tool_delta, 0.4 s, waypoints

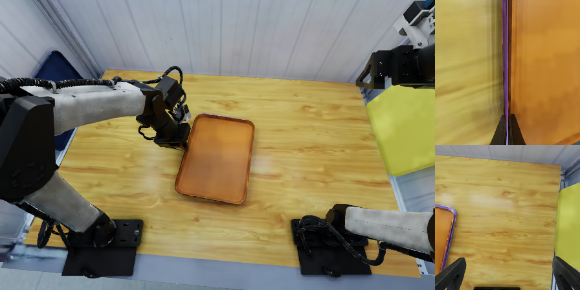R 355 316 314, -2 89 45, 100 1 2, 94. L -105 581 284, 34 93 -11, 92 -36 -16, 4. Camera 615, 0 89 45, 100 0 0

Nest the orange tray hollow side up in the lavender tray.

R500500500 L508501501501504501496
